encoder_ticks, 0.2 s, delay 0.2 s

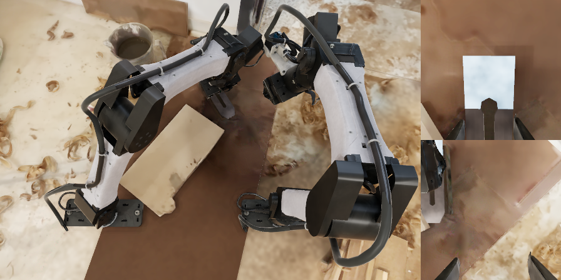R joints -4 81 64 -57 -12 -32, 299 -215 146, 31 19 -93, 50 -87 -1, 64. L joints -45 129 106 -63 -16 -73, 352 -55 54, 25 14 -96, 49 -87 0, 44. Camera -48 -40 780, 31 -1 -95, 0 -100 1
2003,2964,2780,1400,1912,1686,64,1541,3512,3249,1333,1871,1212,44

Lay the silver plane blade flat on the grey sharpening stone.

2003,2964,2780,1400,1913,1686,64,1539,3511,3215,1366,1871,1210,0
